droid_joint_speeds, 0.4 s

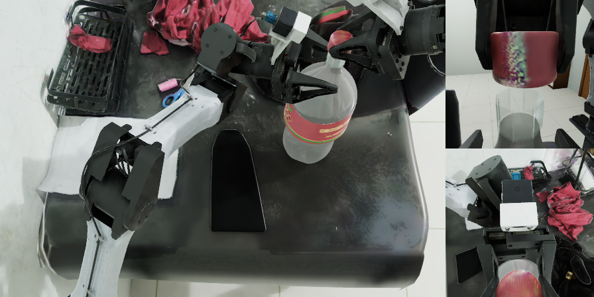R joints 12 106 128 -73 -45 -42, 385 -108 371, 30 79 -54, 94 -35 1, 34. L joints -31 132 103 56 74 -25, 387 -111 295, -28 -95 12, -96 28 0, 65. Camera -13 18 870, 42 7 -91, 3 -100 -7

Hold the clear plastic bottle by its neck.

[-0.01, 0.03, 0.04, -0.04, -0.01, -0.03, 0.75, 0.00, 0.00, 0.00, 0.00, 0.00, 0.00, 0.35]
